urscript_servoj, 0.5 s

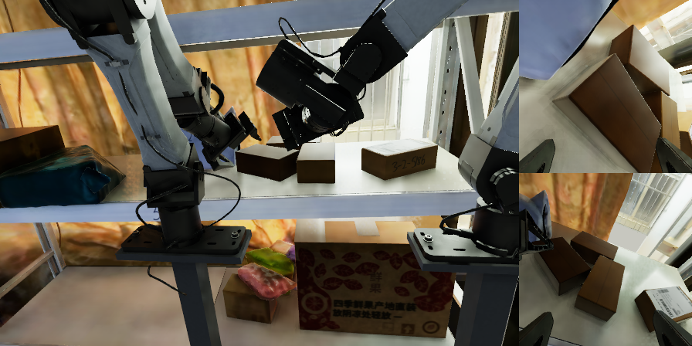R joints 86 75 37 -15 70 32, 176 17 161, 95 14 -28, 23 -92 32, 92. L joints 7 66 20 3 27 -30, 296 189 72, 70 -38 -60, 14 -76 64, 92. Camera -414 5 278, 92 20 -34, 17 -98 -9
servoj([1.5008, 1.3094, 0.6411, -0.2701, 1.2194, 0.5669]) # right
rq_move(0) # right
servoj([0.1214, 1.1444, 0.3417, 0.0572, 0.4724, -0.5229]) # left
rq_move(0) # left

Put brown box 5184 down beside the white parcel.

servoj([1.2195, 1.7637, 0.9692, -0.5019, 1.0423, 0.9357]) # right
